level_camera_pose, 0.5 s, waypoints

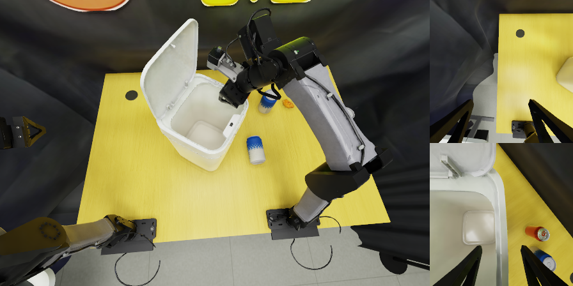R 50 441 341, -43 84 34, 52 -8 85, 63. L -481 406 180, -6 87 48, 100 2 9, 92. Camera 717, 3 94 35, 100 -3 0
R513610335457584534552492585063 L380602295494587548600502509092

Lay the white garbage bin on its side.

R513613335461586532553493584062 L380601295
